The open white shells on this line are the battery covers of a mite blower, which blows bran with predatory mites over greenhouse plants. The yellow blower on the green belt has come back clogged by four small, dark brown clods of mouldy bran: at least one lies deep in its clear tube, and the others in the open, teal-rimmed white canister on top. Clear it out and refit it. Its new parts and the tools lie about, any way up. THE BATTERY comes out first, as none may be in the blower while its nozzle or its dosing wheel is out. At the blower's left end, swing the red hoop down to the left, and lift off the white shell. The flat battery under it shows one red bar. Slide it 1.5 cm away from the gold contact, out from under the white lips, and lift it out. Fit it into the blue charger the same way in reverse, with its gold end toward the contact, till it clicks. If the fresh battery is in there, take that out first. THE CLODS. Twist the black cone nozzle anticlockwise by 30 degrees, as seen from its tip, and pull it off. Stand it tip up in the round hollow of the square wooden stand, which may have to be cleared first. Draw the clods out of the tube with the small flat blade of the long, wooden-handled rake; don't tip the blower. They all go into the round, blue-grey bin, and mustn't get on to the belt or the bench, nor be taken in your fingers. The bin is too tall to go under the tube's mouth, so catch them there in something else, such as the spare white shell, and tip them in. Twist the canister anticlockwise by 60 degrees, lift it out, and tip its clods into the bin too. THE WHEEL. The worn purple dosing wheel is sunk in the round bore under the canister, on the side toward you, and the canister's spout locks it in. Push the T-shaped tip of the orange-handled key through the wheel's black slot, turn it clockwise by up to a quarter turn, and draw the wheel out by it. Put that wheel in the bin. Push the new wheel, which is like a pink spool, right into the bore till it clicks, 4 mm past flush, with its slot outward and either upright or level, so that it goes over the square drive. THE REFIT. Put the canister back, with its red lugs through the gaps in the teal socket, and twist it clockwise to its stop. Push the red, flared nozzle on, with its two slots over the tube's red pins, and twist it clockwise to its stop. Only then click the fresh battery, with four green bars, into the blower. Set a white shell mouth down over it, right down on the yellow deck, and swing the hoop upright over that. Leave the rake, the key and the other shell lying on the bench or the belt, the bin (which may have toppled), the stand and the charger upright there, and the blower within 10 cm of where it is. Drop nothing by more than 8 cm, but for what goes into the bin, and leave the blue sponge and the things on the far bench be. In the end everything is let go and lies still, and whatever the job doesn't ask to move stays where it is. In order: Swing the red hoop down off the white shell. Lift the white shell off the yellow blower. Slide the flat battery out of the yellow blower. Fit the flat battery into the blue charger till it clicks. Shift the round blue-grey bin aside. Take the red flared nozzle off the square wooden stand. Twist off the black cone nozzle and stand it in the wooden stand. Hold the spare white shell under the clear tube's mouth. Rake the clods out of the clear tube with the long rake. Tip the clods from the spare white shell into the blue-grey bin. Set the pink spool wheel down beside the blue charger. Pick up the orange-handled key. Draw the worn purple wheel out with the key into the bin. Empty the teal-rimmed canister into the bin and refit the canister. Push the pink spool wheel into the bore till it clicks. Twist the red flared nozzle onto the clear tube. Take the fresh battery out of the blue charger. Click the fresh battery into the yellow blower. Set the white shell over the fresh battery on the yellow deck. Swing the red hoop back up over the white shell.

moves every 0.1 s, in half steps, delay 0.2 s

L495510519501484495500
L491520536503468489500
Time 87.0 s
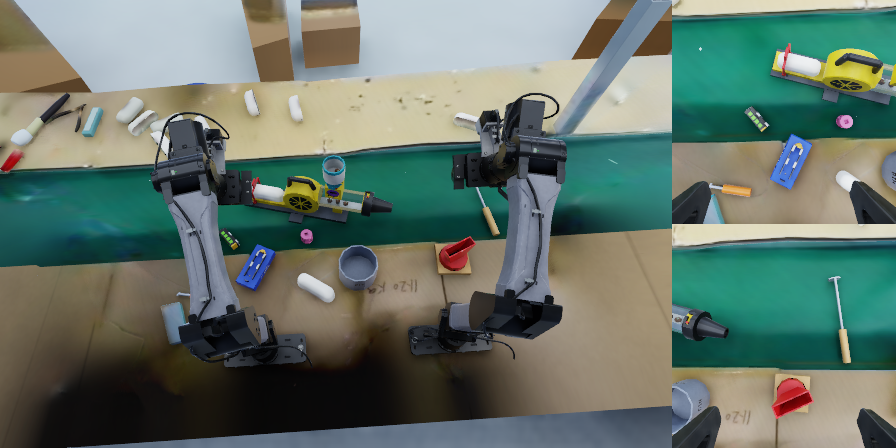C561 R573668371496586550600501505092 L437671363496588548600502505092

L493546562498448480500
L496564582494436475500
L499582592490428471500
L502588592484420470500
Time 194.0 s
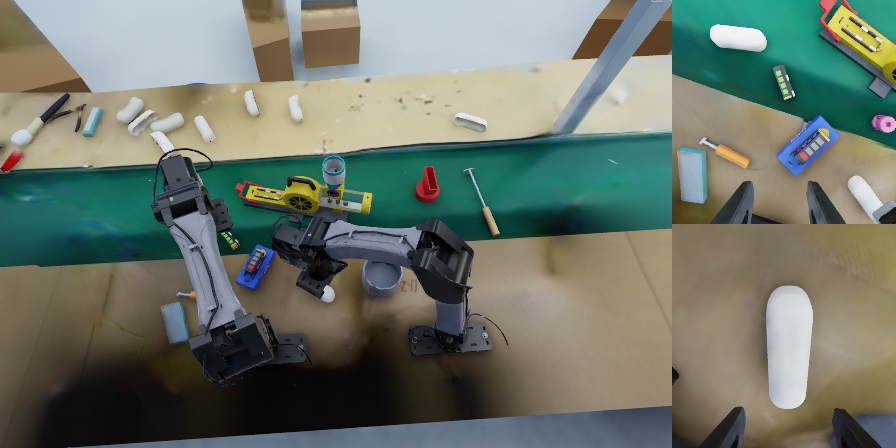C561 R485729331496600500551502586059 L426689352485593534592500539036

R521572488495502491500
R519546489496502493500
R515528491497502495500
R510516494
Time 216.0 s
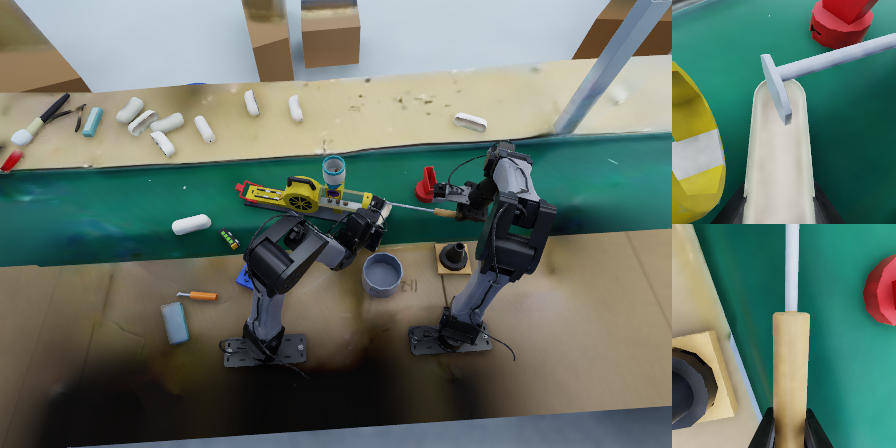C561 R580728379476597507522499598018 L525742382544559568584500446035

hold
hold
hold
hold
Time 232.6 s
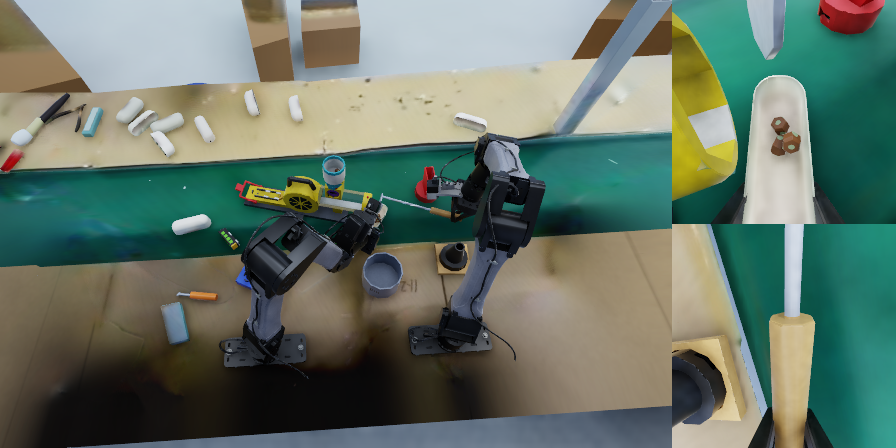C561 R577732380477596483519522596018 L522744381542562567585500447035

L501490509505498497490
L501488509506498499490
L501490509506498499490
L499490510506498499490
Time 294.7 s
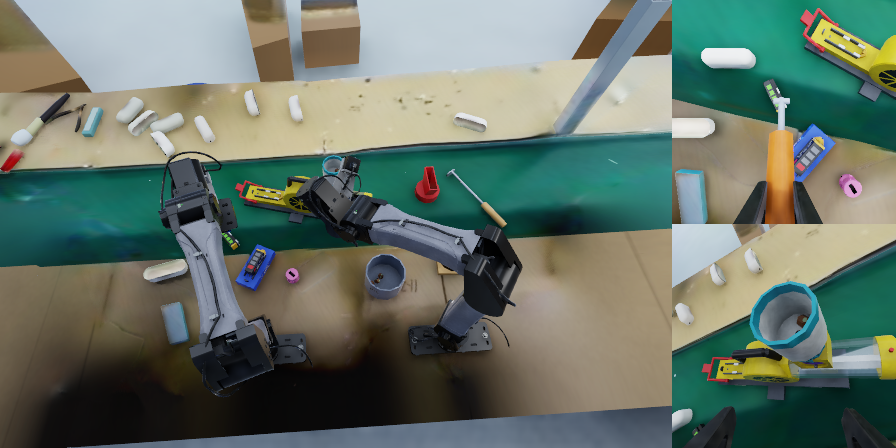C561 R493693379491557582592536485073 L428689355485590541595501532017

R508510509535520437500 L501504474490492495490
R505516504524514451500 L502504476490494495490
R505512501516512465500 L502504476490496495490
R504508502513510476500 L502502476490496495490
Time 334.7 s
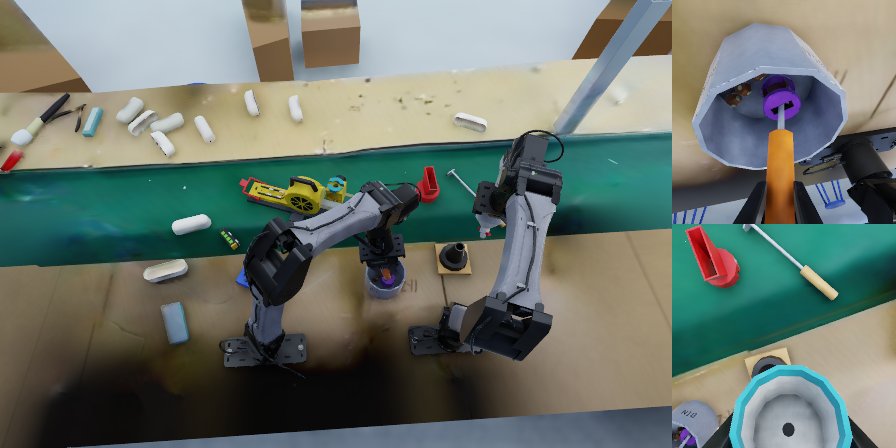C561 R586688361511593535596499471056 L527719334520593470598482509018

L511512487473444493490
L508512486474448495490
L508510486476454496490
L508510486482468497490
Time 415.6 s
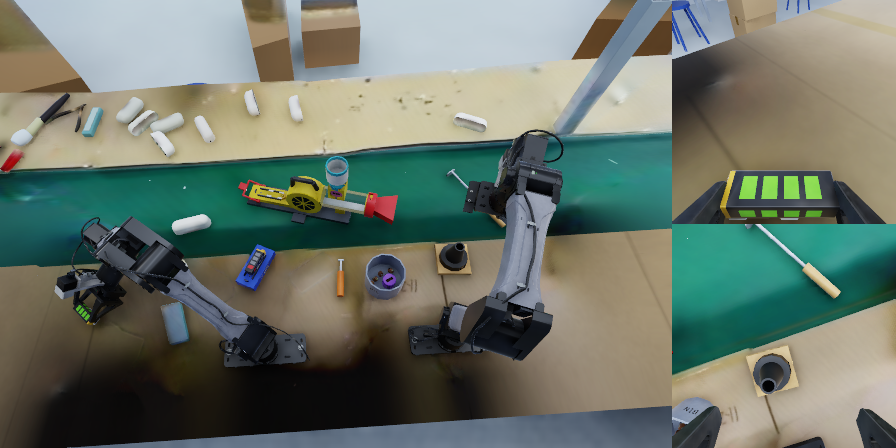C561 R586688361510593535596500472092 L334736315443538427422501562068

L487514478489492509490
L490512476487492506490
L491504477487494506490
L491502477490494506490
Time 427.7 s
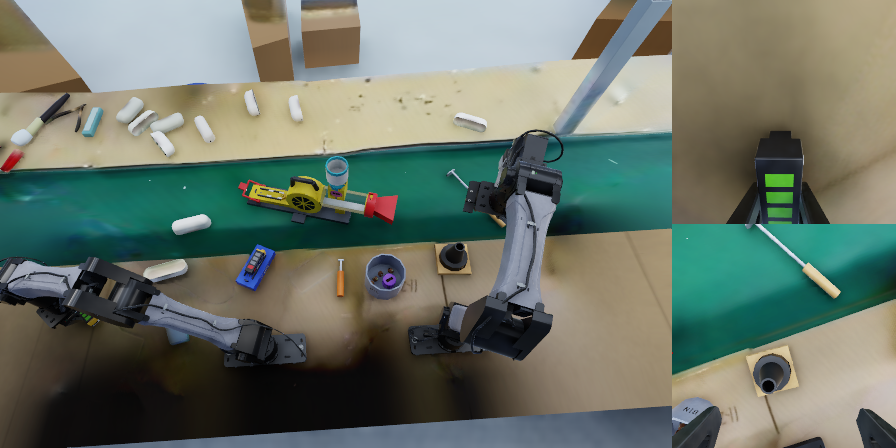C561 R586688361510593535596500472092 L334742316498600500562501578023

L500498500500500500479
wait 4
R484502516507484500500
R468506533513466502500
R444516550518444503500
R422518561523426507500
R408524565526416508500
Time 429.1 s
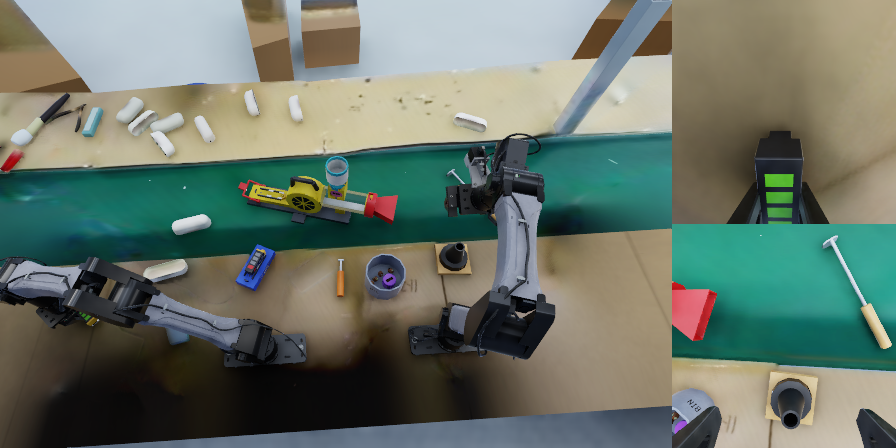C561 R573696371489589543599505515092 L333741316497600500562502578023

R392534560532408511500
R390534554534410510500
R390534550535410512500
R389538544536412513500
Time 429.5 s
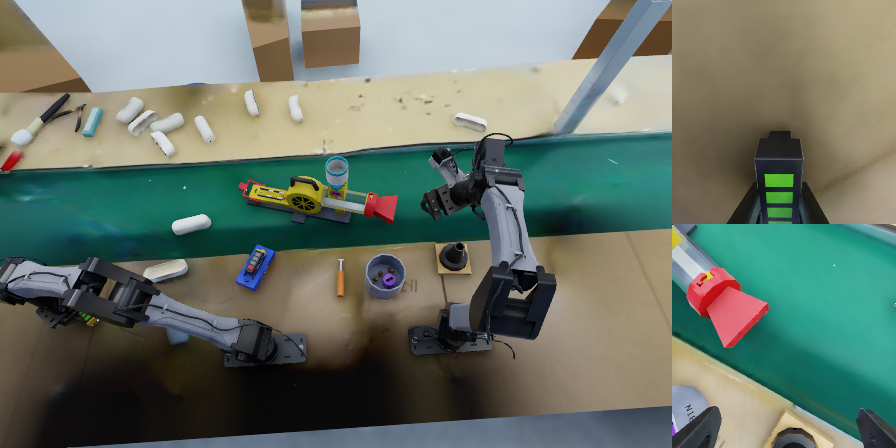C561 R559704379466584542583506555092 L333741316497600500562502578022

R388540539536412513500
R390544531533418515500
R393542527531422516500
R413536518520440514500
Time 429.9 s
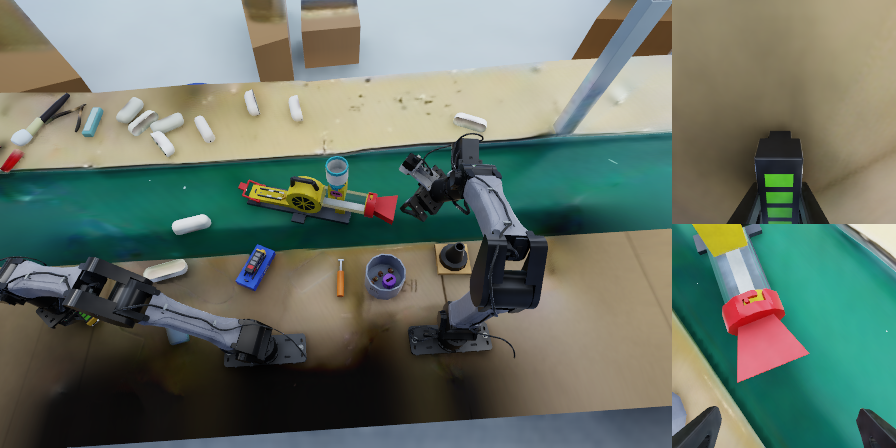C561 R544713386447578533554501584092 L333741316497600500562502578022

R432526511512456512500
R454502509511472510500
R468484510511482510500
R477476509510488508500
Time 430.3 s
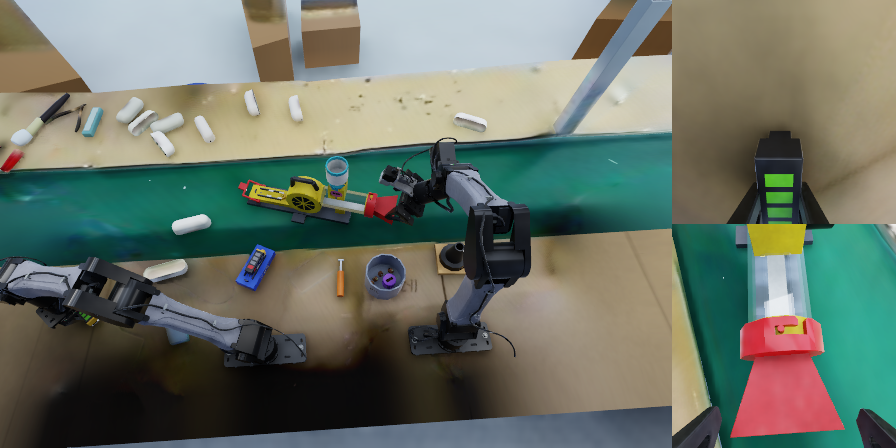C561 R533723387437575521530498595092 L333741316497600500562502578022

R479476508507490508500
R480478505505492509500
R480480505505492509500
R484486500502494508500
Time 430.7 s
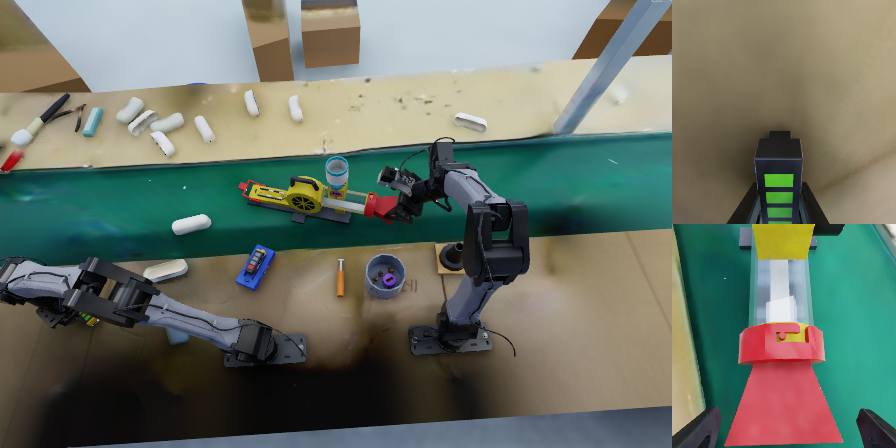C561 R532722388436574521527496596092 L333741316497600500562502578022

R488492500500496504500
R495496499
hold
R501504497
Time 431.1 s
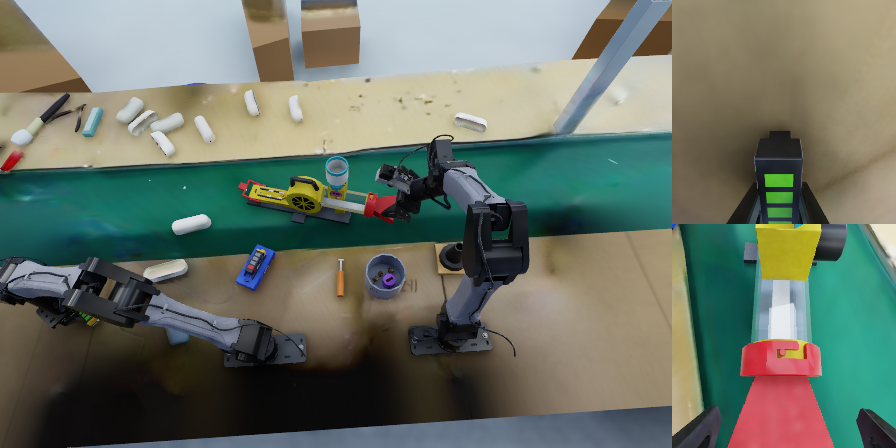C561 R530720389433571521524494597092 L334741316498600500562501579023

R501504497
R501504497
hold
hold
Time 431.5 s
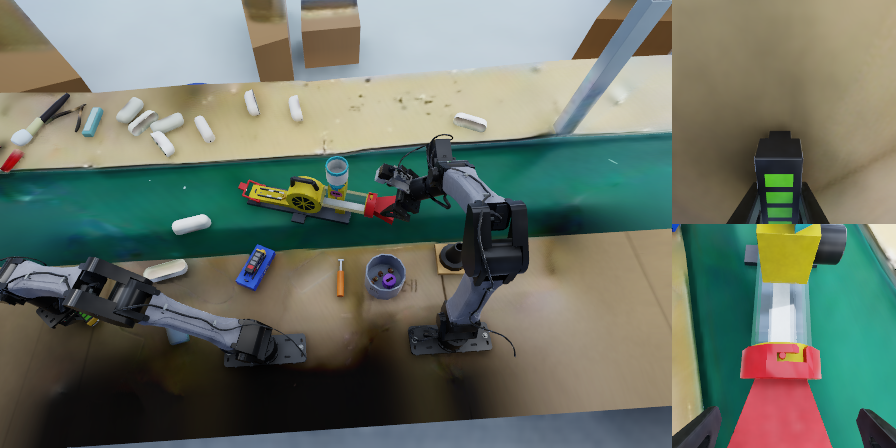C561 R530720389433571521524494597092 L334741316498600500562501579023

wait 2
R489508509505502504500
R476514522510502508500
R465532519508502509500
R459552513503502510500
R464560498497502507500
R470558492495500503500
R483536494
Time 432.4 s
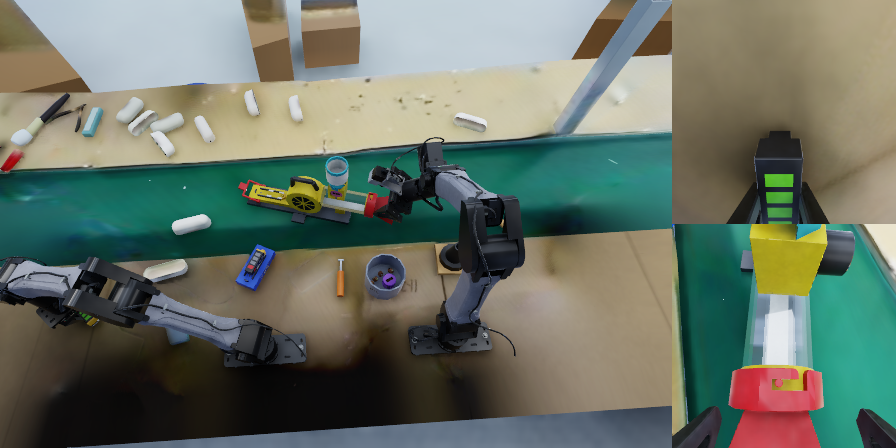C561 R524725391431569521522493597092 L334741316498600500562501579023

R493520500
R500512500
R502512499
R502512496
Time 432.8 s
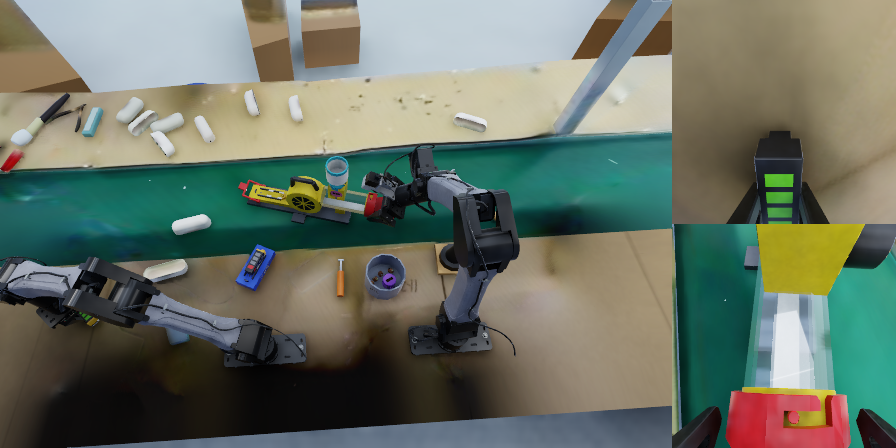C561 R521729390430569519521494598092 L334741316498600500562501579023

R502512496
R502510496
R502506499
R502504499
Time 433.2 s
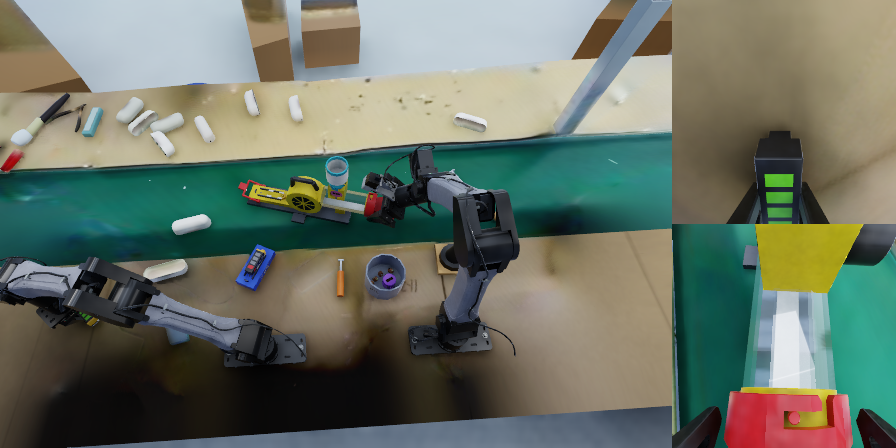C561 R521730390430568520522495597092 L334741316498600500562501579023

hold
hold
hold
hold
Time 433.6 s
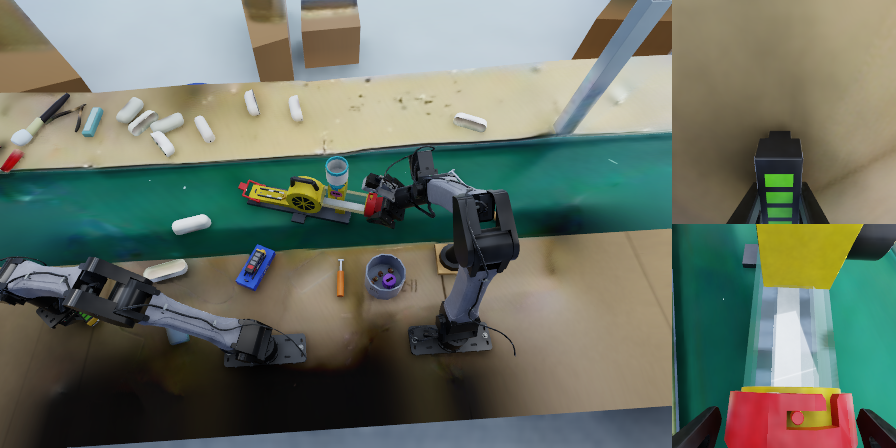C561 R521731390430568520523495597092 L334741316498600500562501579023

R503500501500502500460
R503500501500502500460
R501500502500500500460
R502500499499500498460
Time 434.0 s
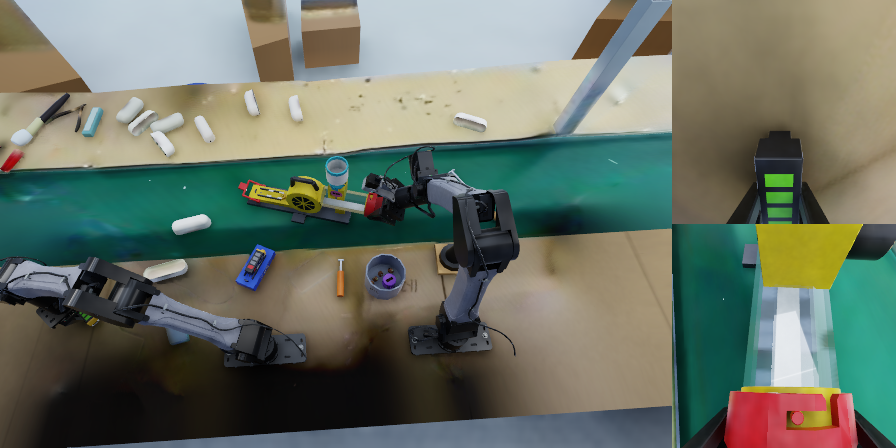C561 R521731390430568520523495597072 L334741316498600500562501579023

R502500499499500498460
R502500499499500498460
hold
hold
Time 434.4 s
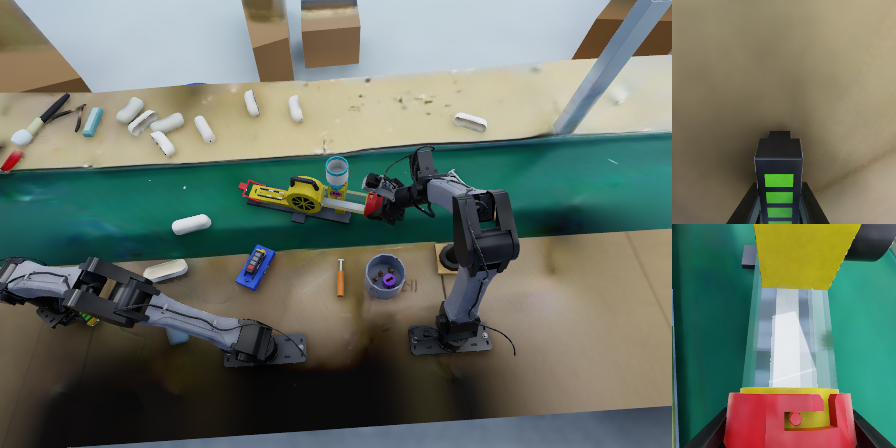C561 R521730390430568520523495597071 L334741316498600500562501579023

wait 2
R502500499493500500490
R499500498488500503490
R499500498481500504490
R499500498477498504490
R498500497480498505490
R498500497486498504490
R500500500500500500490
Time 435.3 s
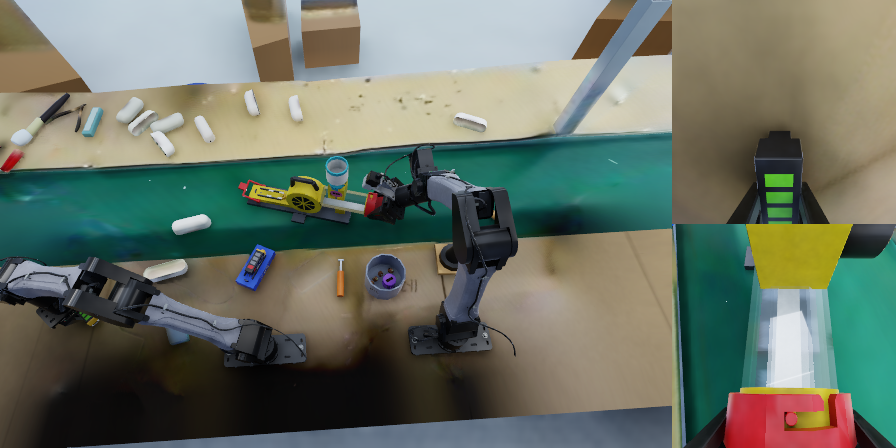C561 R521730390429568516523500597071 L334741316498600500562501579023

R500500500
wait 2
R501502497498500501522
R501500497498500501522
R501502497498500501519
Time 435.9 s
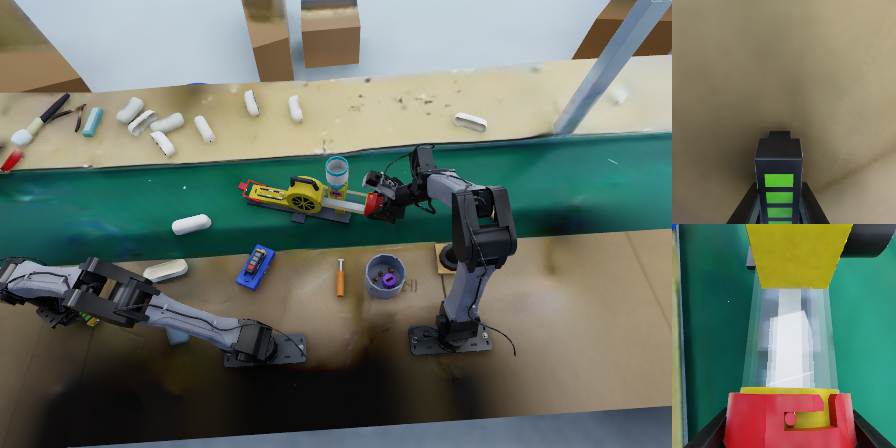C561 R521730390429568515522501598071 L334741316498600500562501579023

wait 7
R503488493495500499500
R507476484492498498500
R511454487492498498500
R514430492
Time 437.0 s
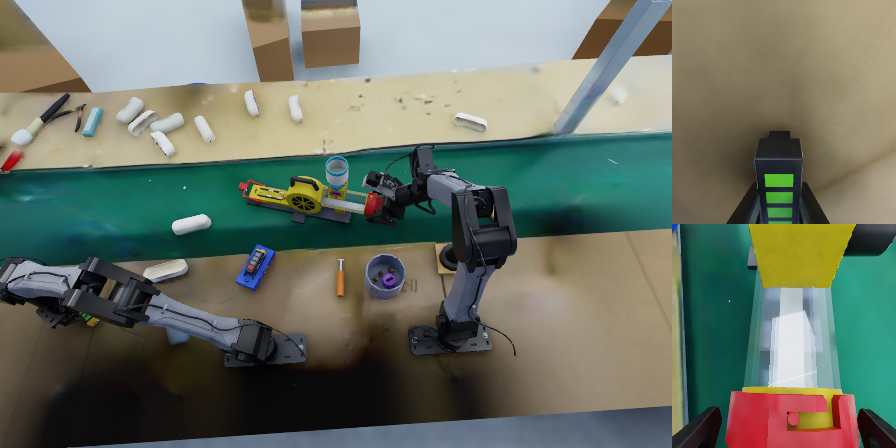C561 R521731390429568515522501598091 L334741316498600500562501579023

R513416502504498500500
R510412501507498500500
R511412498507500500500 L508486498500500496490
R511414498506502499500 L517470497499500494490
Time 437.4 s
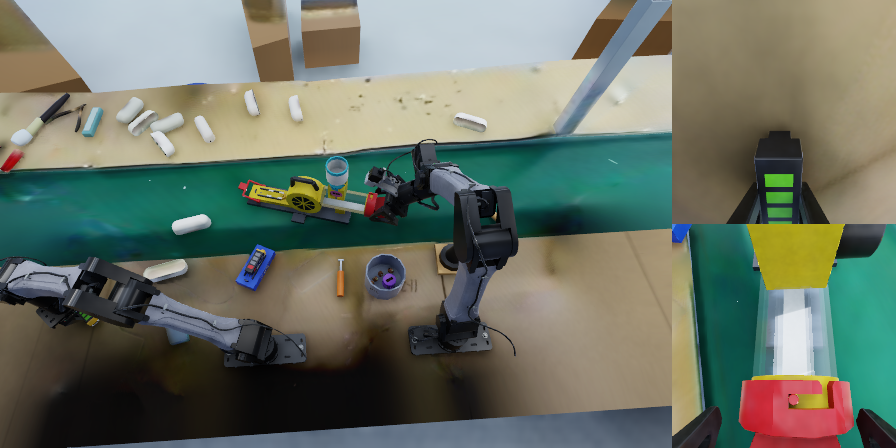C561 R522728389429570512523507597091 L334741316498600500562501579023

R525416494499516494500 L512456497500498496490
R539418491492530491500 L509452499498496497490
R568414480484552484500 L518444517498490501490
R589414474478568478500 L531446535499484503490
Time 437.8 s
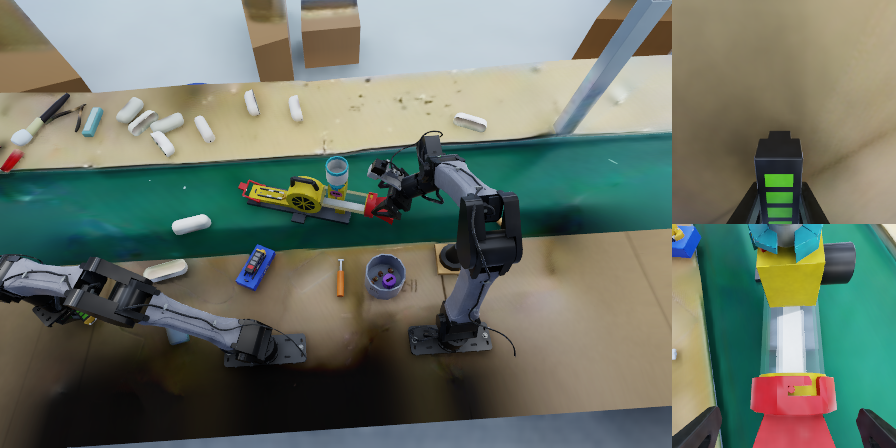C561 R524719389430570513526508596091 L334737316498600500562501579023

R607420464476578475500 L566454567499478498490
R613434455475580473500 L592458591498476497490
R619450445473582474500 L613474607497474490490
R622460438471582475500 L618490611496472489490
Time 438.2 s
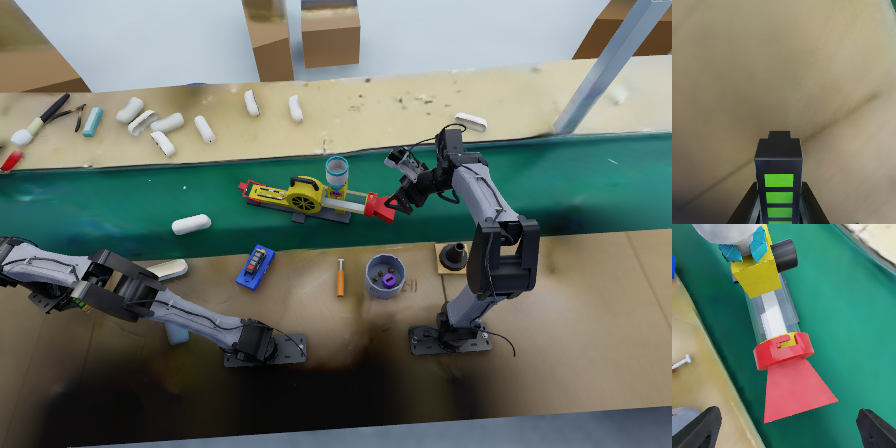C561 R536707386441576527555513583091 L338727323495600500557503582023

R621466434471584475500 L621508607496472486490
R621470430473584474500 L624518601495470484490
R617466427476584475500 L624518598493470485490
R619460426478584476500 L623514599494470487490
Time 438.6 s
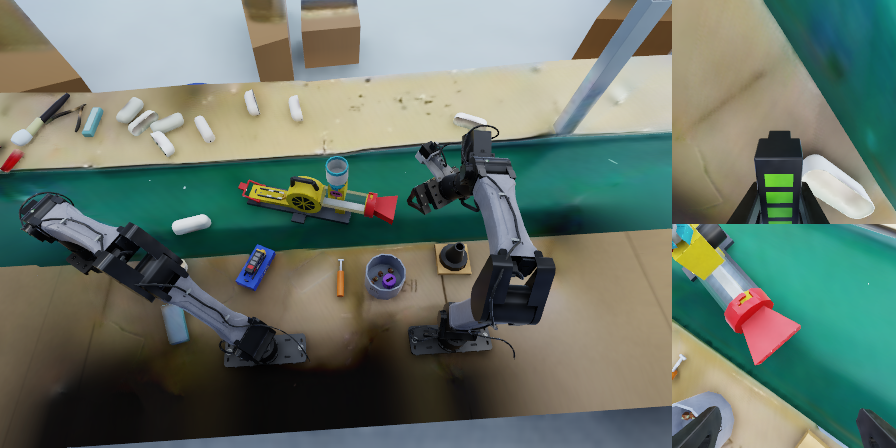C561 R553701379460584537584516552091 L357722344498600499552502586023

R616452428483584475500 L627508599497470490490
R614444429486584473500 L629506595498470489490
R607440433488580472500 L633502593499470491490
R604440435491576473500 L633498593502470492490
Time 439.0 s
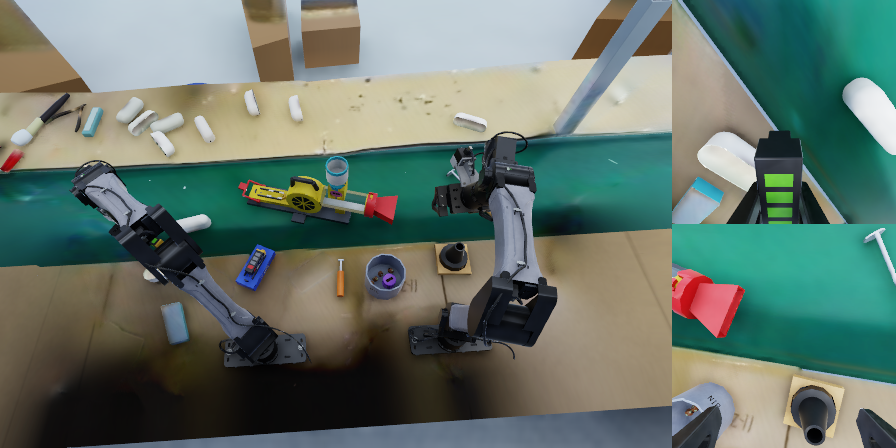C561 R569698371483591537598514513091 L376723362501600497545502589023

R584448449496558477500 L635498589503470493490
R567452460499542479500 L636496586506470494490
R542460470501524483500 L634494587510470497490
R528464476504514484500 L629494590513468499490
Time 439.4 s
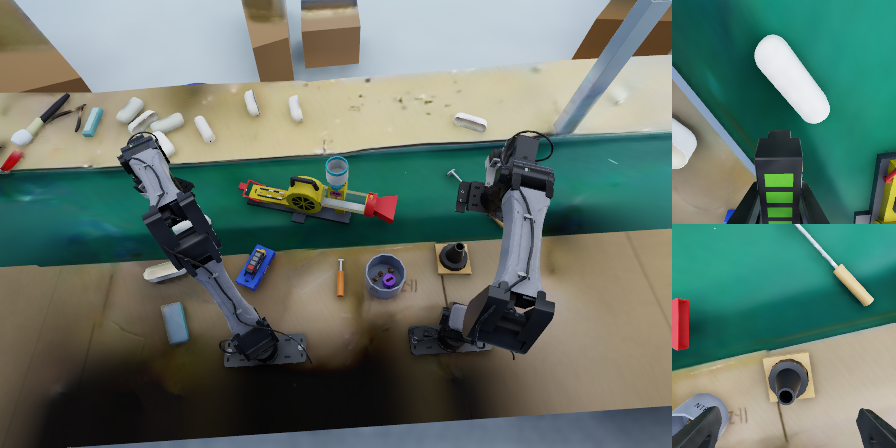C561 R582693365501594535598507480091 L398721380501600500538500593023

R519468481503508486500 L626498597517470501490
R517468482503506486500 L623502608523470503490
R517468482505506485500 L613516610524474504490
R519468484505506485500 L603536609521476504490
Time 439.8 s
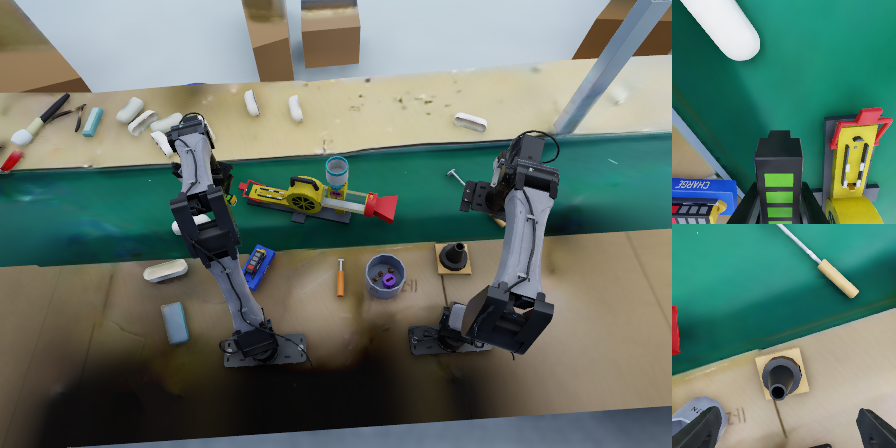C561 R584692364504594533596506474091 L418720391501600502531498595023

R515472486504506488500 L575562590515482502490
R511482491502504492500 L552584574507486503490
R506494494 L520594544499490503490
R503502498 L499596522495494503490
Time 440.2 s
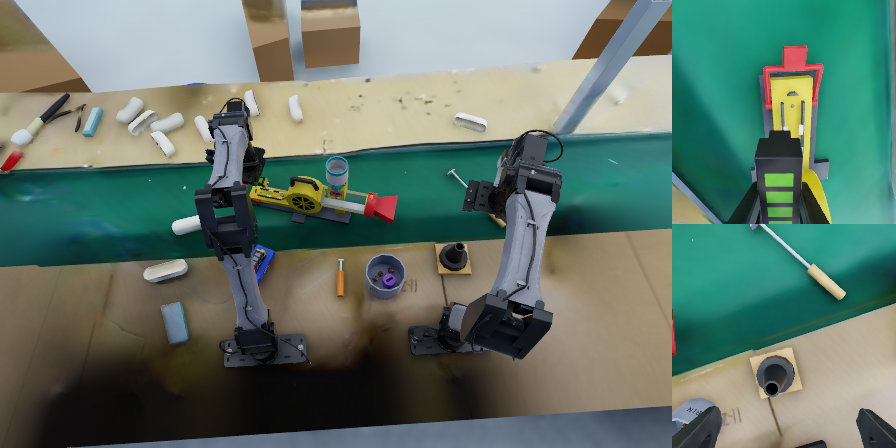C561 R585689362508593535596502472091 L439718404501599512526488596023

L490578511496496505490
L488566507496496505490
L488554512496496505490
L490550511
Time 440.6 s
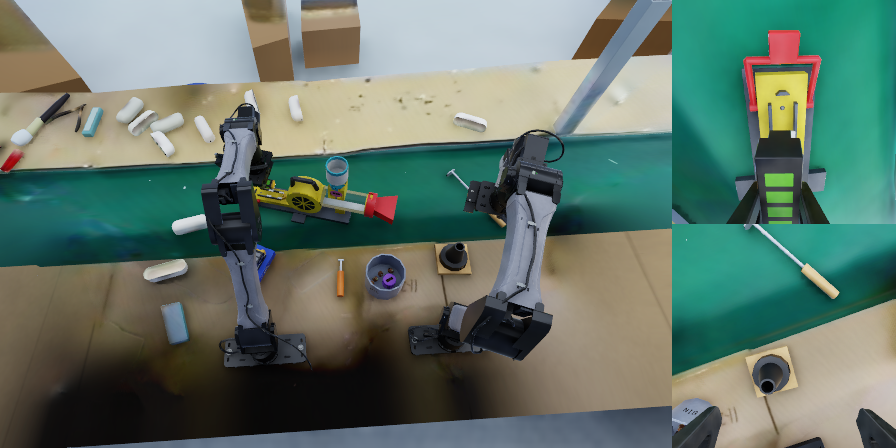C561 R586688361511593535596500471091 L443726407501599512523488597023

L492548510
L490550511
L492544507
L495530503
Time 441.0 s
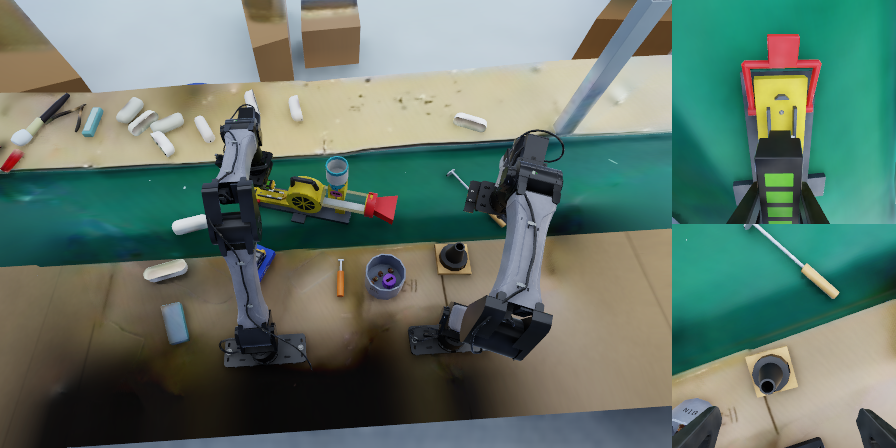C561 R586688361511593535596500471091 L443727407500599512523488597023

L497512499
hold
hold
hold
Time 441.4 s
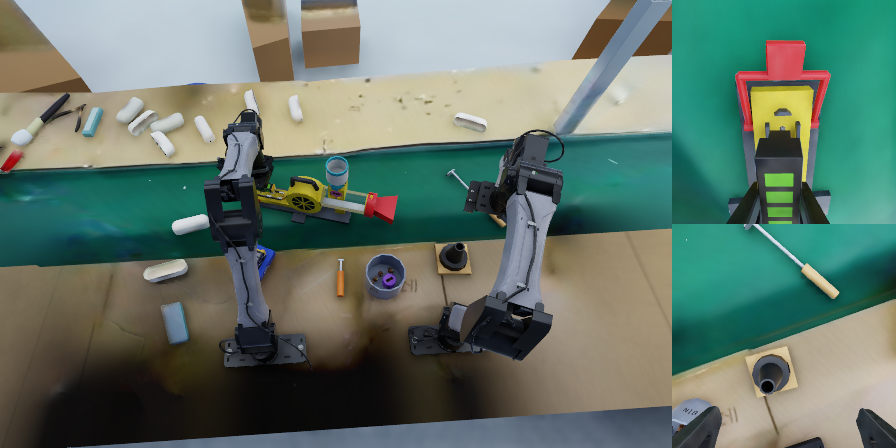C561 R586688361511593535596500471091 L442732408498599510522490597023

hold
L502504503502502499490
L505508509505502497490
L506512510505502497490
L509514511506502494490
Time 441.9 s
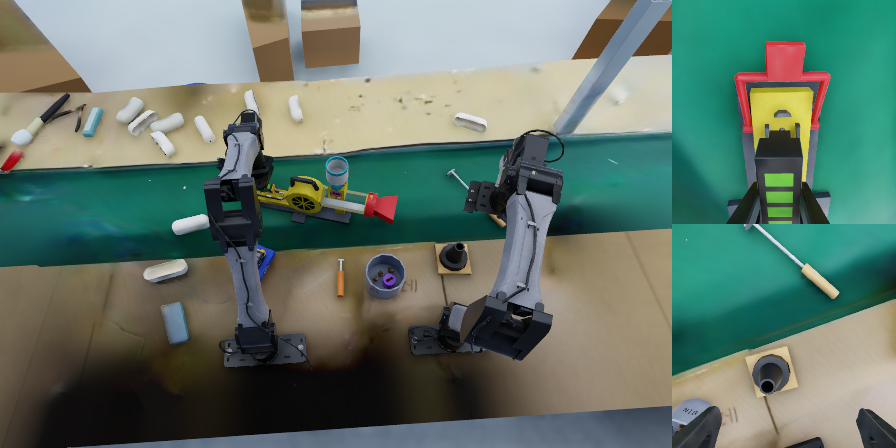C561 R586688361511593535596500471091 L442733408498599510522490597023

L511512510504504495490
L513516506503504493490
L512510504501504495490
L514508503500504493490
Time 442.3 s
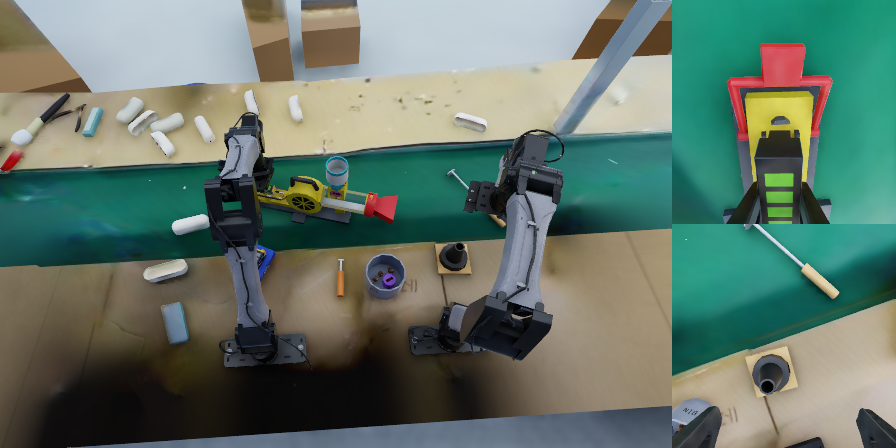C561 R586688361511593535596500471091 L442735409498599512522489597023

L512504504501504495490
L512504504501504495490
L512504504501504495490
L511504503500504493490
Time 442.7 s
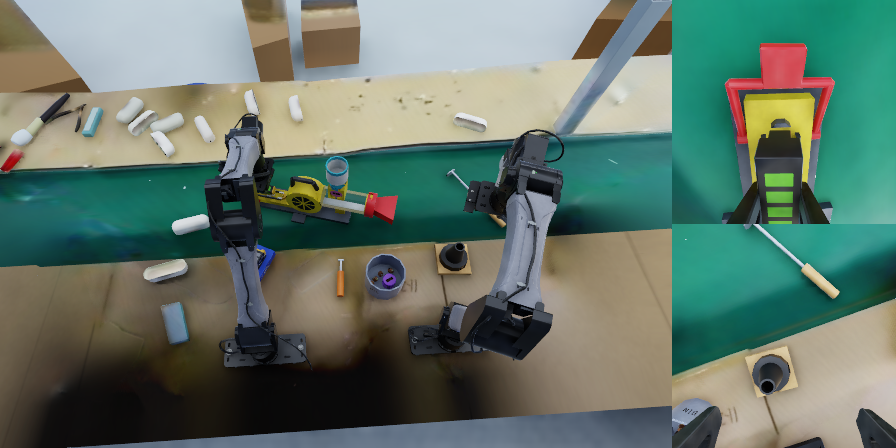C561 R586688361511593535596500471091 L442736409498599512522489597023

L511502503
L508502502
L505502501
hold
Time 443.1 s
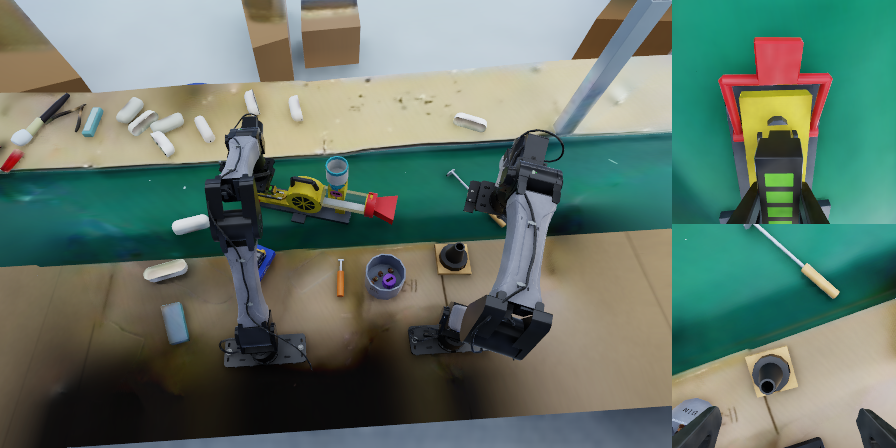C561 R586688361511593535596500471091 L443736409500599512522488597023

hold
hold
hold
hold
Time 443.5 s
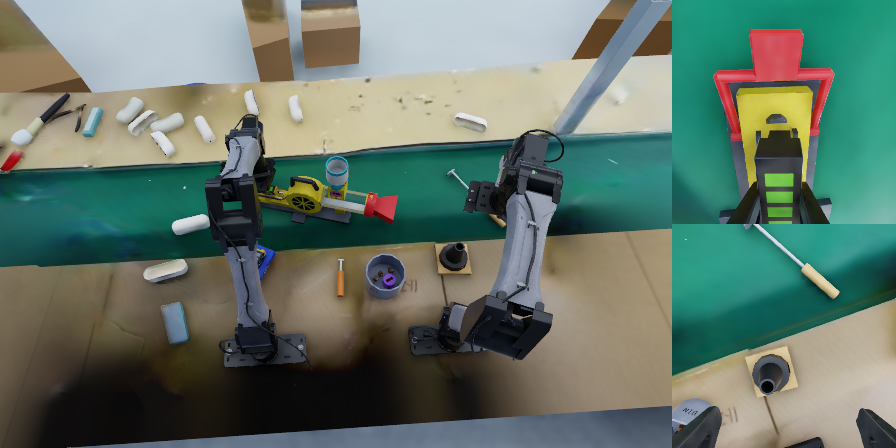C561 R586688361511593535596500471091 L443737409501599512523488597023

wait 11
L501502502
L503506501
L503510501
L502512499
L501516497
L501518497
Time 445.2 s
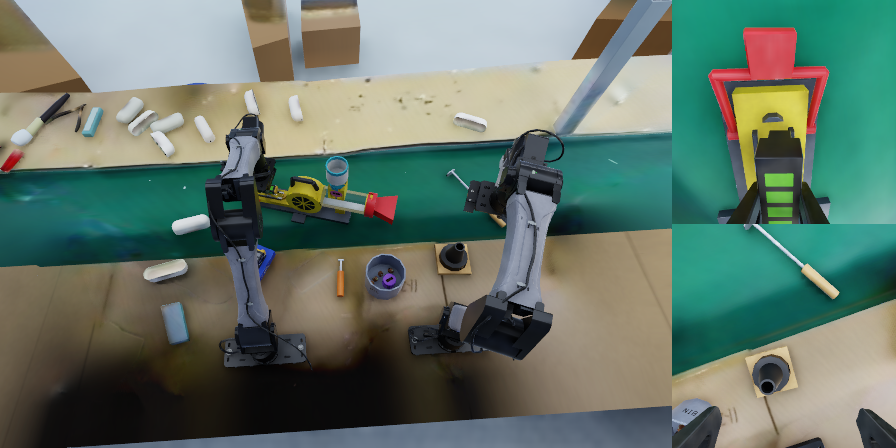C561 R586688361511593535596500471091 L443737410501599513523487596023

L498520489
L499520482
L498520478
L496516474
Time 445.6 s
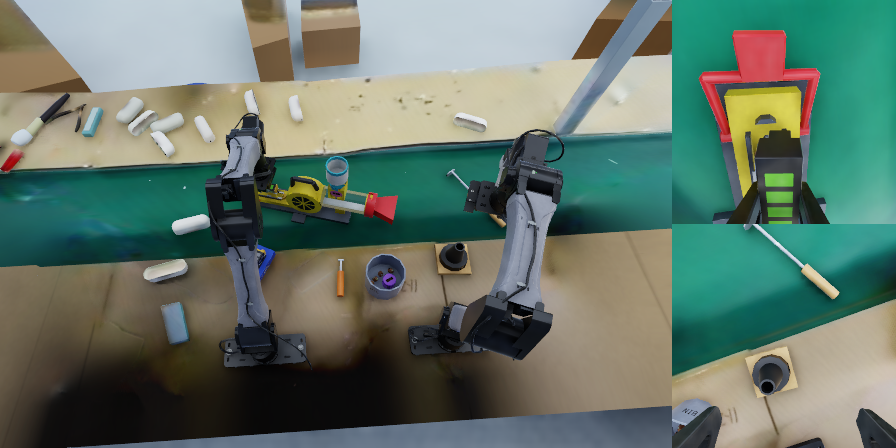C561 R586688361511593535596500471091 L443737411501599514523486596023

L500500500500500500490
hold
hold
hold
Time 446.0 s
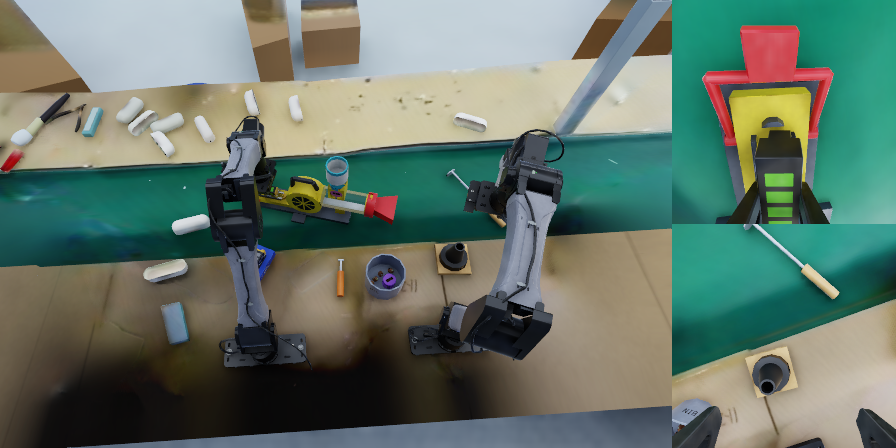C561 R586688361511593535596500471091 L443738410501599514523486596023

L501504497
hold
L499502494
L498502489
L498502485497498499490
L497504479
L497506476
L496504477
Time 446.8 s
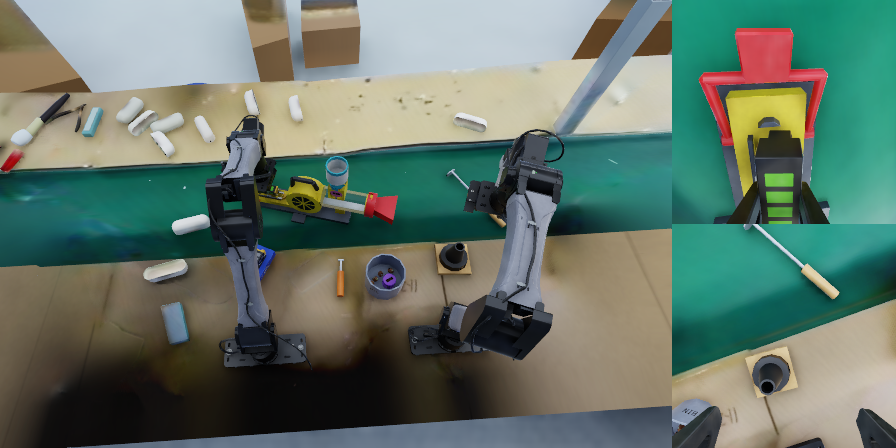C561 R586688361511593535596500471091 L443738410501599514523486596023

L495504473
L495506473
L493506474494498501490
L494508475489498502490
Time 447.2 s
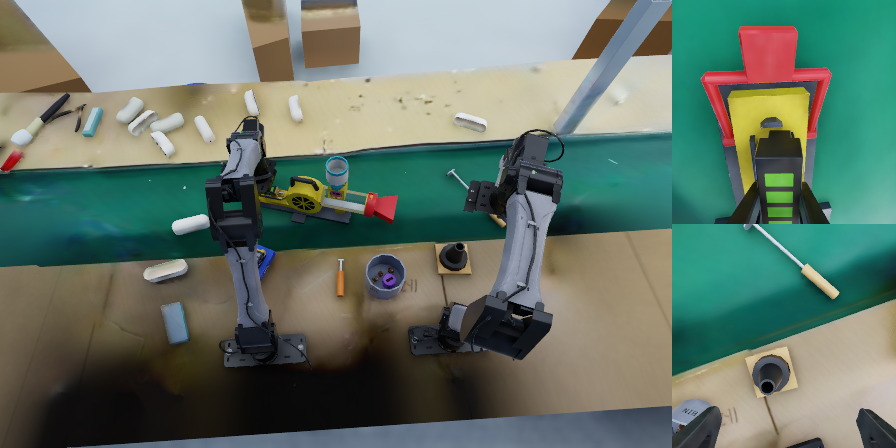C561 R586688361511593535596500471091 L443738410501599515523485596023

L496510477485498502490
L498510480482498501490
L499512482479498503490
L499512482479498503490
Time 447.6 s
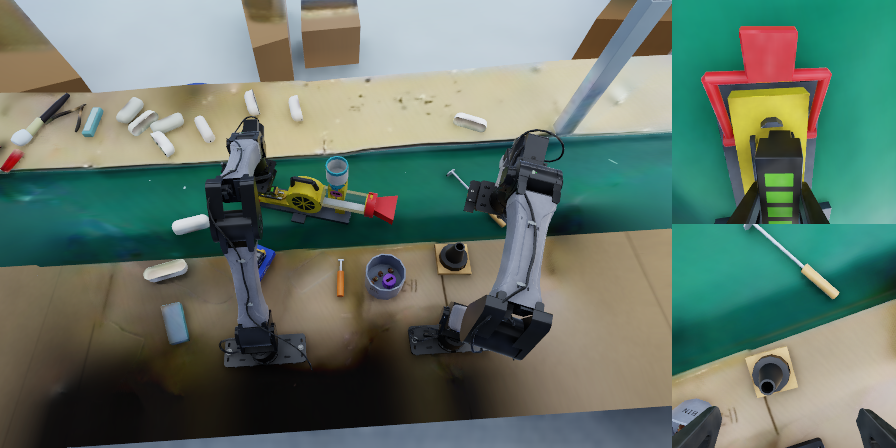C561 R586688361511593535596500471091 L443738410501599514523486596023

L499514479477498504490
L498516478475498506490
L498518478478498506490
L498522478483498506490
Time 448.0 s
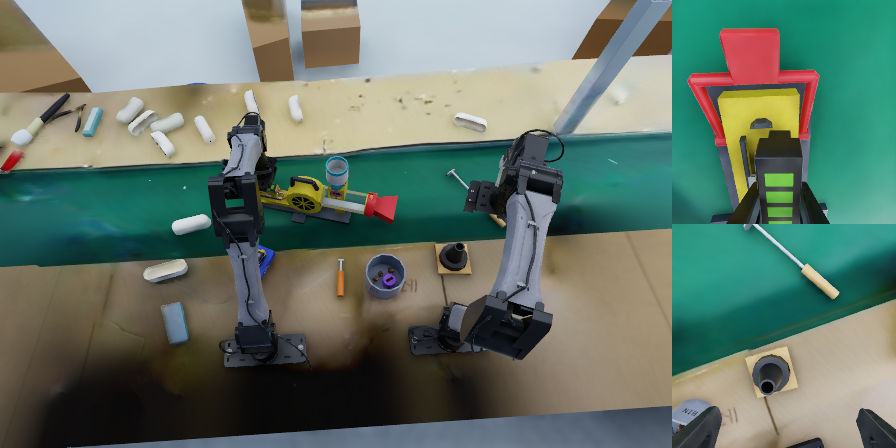C561 R586688361511593535596500471091 L444738412501599510524490597023

L496522474484498505490
L496520474486496504490
L498520473485496502490
L496520474486496504490
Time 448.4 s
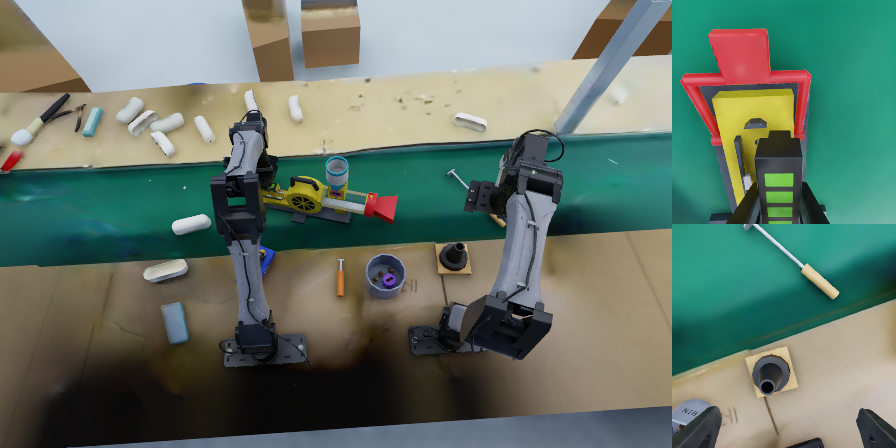C561 R586688361511593535596500471091 L444738412500600507524493597023

L496520474486496504490
L496520474486496504490
L496520474486496504490
L496520474487498501490
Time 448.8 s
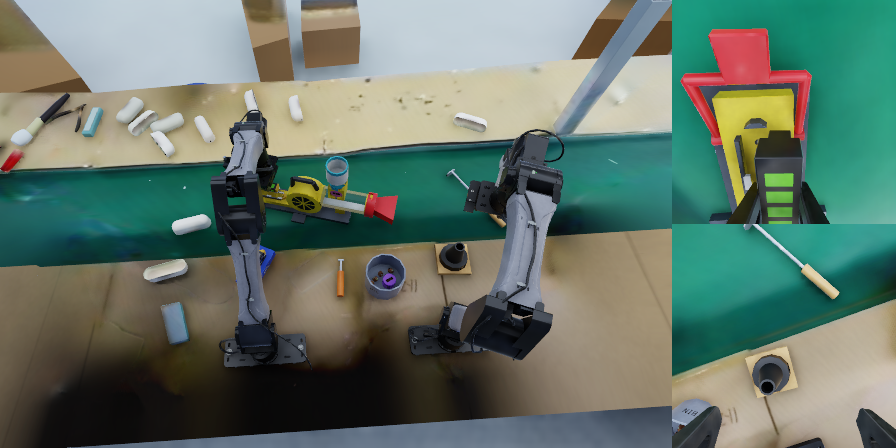C561 R586688361511593535596500471091 L444738412500600507524493597023

L496520474487498501490
L496520474487498501490
L498506480496500500490
L497492488502500499490
L498480480508500498490
L495466473511500496490
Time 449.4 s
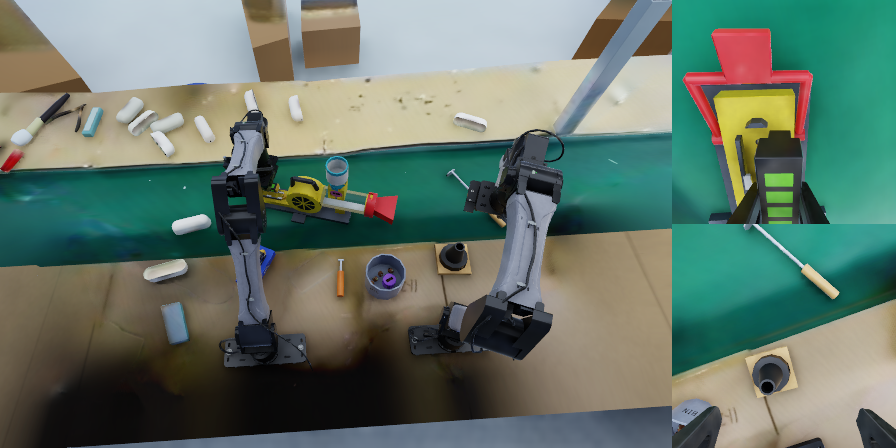C561 R586688361511593535596500471091 L444738412499600507524494597023

L496466474510500497490
L497466490511500496490
L499470498510500497490
L498474501510500497490
